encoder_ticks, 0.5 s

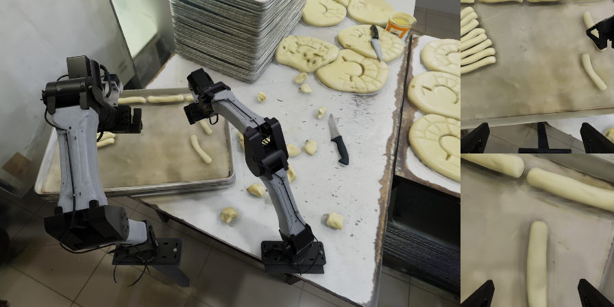R joints 34 134 122 -48 3 5, 483 88 107, 44 24 -86, 47 -88 -1, 85. L joints 14 77 97 -85 6 10, 270 278 293, 42 0 -91, 3 -100 1, 95. Camera -174 -16 867, 53 -1 -85, 1 -100 2
2434,3574,3438,1501,2082,2104,85,2204,2928,3148,1082,2115,2167,95

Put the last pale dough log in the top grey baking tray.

2433,3494,3474,1381,2077,2106,95,2204,2928,3148,1082,2115,2167,95
